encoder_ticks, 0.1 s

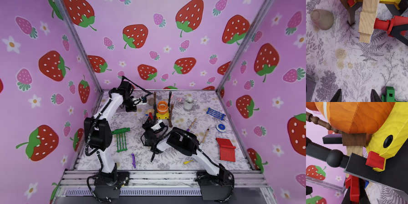R joints 63 139 71 71 63 63, 370 84 98, 100 -1 2, 2 -42 -91, 9. L joints -11 106 98 -62 12 68, 411 187 173, 27 -28 -92, -96 -18 -22, 37. Camera -124 55 882, 64 0 -77, 0 -100 -1
2761,3630,2852,2852,2764,2768,9,1925,3259,3157,1346,2187,2823,37

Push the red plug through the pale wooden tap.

2757,3617,2858,2807,2759,2793,0,1925,3259,3157,1346,2187,2823,38
